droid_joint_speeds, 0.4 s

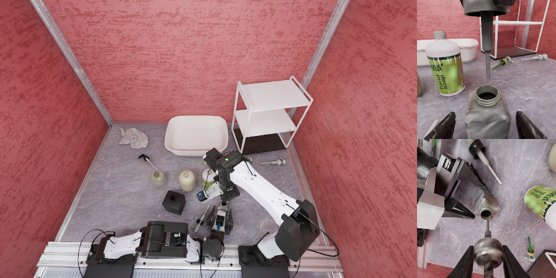R joints 39 85 76 -81 0 -75, 194 -150 172, 1 -1 -100, 92 39 1, 34. L joints -89 143 64 80 -77 1, 169 -142 58, 98 -22 0, -22 -98 0, 69. Camera -110 -89 898, 64 1 -77, 1 -100 0

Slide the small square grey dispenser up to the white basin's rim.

[0.00, 0.00, 0.00, 0.00, 0.00, 0.00, 0.74, 0.00, 0.01, 0.00, 0.01, 0.00, 0.00, 0.24]
